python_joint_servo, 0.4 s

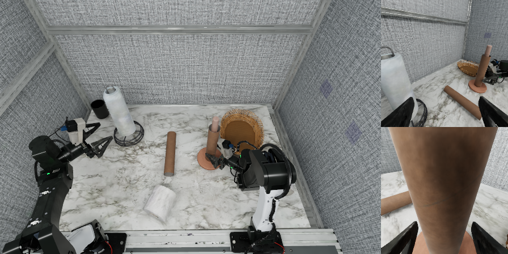R joints 4 111 25 79 -46 -5, 371 -155 92, 63 77 -10, 77 -64 0, 75. L joints 24 61 39 21 69 0, 318 273 308, 70 -71 -1, -71 -70 2, 90. Camera -120 -50 882, 62 0 -78, -1 -100 0
right.servo_j([0.074, 1.946, 0.433, 1.388, -0.797, -0.093])
right.gripper.move(0.075)
left.servo_j([0.422, 1.071, 0.684, 0.363, 1.207, 0.007])
left.gripper.move(0.090)

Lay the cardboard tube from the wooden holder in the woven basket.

right.servo_j([0.083, 1.945, 0.435, 1.379, -0.776, -0.086])
left.servo_j([0.422, 1.071, 0.684, 0.365, 1.207, 0.007])
left.gripper.move(0.091)
